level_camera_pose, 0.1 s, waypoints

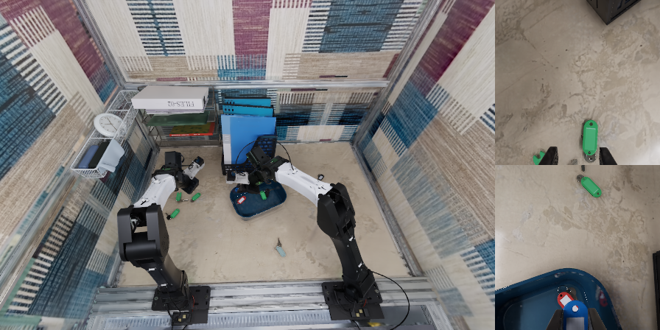R -41 774 479, -64 77 3, -10 -12 99, 20. L -247 782 519, 18 85 49, 82 15 -56, 35. Camera 892, -1 78 62, 100 1 0
R490693370436577503490488599020 L438695380518585549582515444035

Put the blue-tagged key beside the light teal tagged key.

R490692370435576503490487599000 L439695380518585549582515444035
